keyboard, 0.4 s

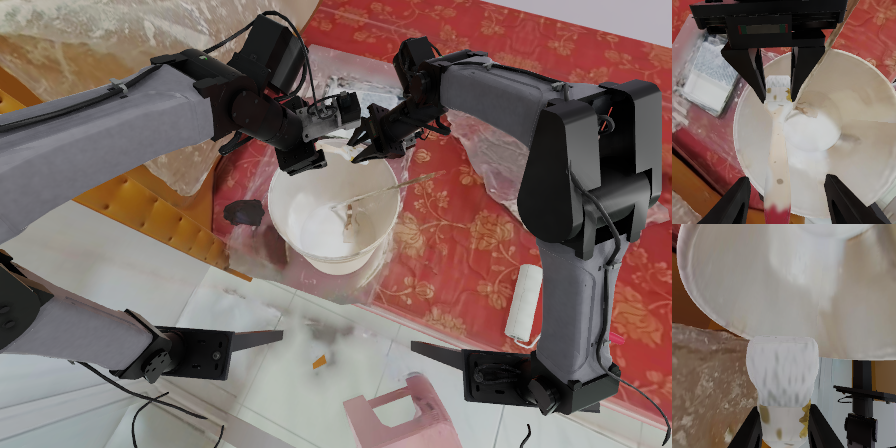R 22 531 342, -72 69 -9, 29 17 -94, 32. L -50 453 299, 39 88 26, 26 16 -95, 56. Camera 994, -3 94 33, 100 4 0

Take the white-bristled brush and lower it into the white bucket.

R> x32 L> x1
